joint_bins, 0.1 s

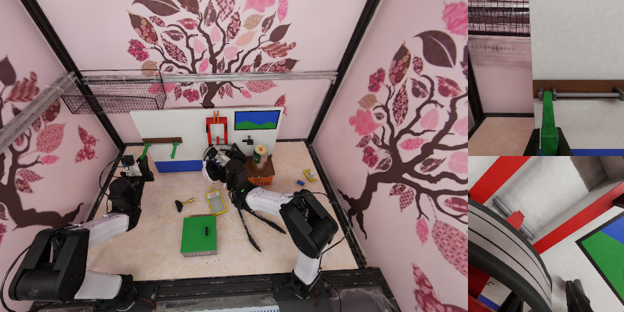R joints 37 104 60 44 36 -52, 470 -77 246, 100 2 0, 1 -61 79, 39. L joints -4 87 32 60 -5 0, 436 285 238, 99 1 10, 1 -100 0, 12. Camera -73 -51 817, 66 -4 -75, -5 -100 1

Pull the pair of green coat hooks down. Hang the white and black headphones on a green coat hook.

128 128 128 128 128 128 108 128 129 128 129 128 128 29
